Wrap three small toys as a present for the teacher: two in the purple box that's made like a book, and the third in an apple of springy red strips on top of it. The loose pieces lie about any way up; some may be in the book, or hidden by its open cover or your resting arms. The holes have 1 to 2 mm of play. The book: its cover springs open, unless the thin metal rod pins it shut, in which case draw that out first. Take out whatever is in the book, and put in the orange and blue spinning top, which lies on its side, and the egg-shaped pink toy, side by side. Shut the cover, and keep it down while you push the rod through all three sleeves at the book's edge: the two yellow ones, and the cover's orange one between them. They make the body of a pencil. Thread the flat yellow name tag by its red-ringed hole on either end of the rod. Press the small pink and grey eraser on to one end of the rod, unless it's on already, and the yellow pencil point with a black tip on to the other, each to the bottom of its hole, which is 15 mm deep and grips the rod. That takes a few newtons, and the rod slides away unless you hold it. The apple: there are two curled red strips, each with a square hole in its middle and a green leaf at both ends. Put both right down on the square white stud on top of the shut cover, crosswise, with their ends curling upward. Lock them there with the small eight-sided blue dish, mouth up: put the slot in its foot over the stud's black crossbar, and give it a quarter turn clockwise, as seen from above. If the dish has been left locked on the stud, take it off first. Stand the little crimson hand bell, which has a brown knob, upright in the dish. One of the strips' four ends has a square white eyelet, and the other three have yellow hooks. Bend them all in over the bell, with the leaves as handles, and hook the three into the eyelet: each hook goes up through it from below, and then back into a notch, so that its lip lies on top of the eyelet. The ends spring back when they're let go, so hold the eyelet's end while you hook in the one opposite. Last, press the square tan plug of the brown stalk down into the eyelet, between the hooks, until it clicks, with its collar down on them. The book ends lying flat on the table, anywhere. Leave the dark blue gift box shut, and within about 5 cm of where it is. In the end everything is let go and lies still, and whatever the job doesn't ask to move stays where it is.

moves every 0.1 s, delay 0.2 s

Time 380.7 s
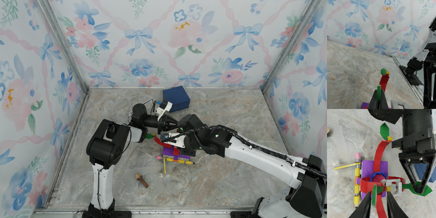C552 R513677345459581542515461591023 L520677365598497481481466408003

R513481491497502500500
R515479492496503502500
R517479495491507507500
R518481495487509511500
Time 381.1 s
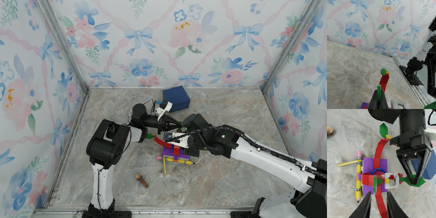C552 R516673343459581542516461591023 L520677365598497481481466408003

R519486496484511514500
R516490495482511516500
R515494492481511518500
R516501491479511518500
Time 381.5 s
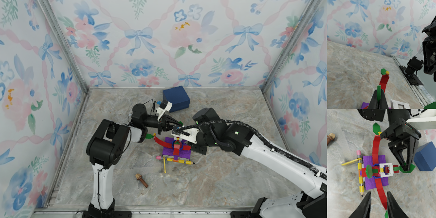C552 R522667344453579539531473591023 L520677365598497481481466408003

R515506490479511518500
R512504492479511518500
R511502492480510519500
R510500494481510520500
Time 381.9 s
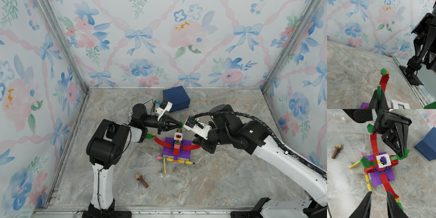C552 R530668343446577533547495588023 L520677365598497481481466408003

R510501494481510521505
R509501494482510521505
R509501495482510521500
R509500495482509521500
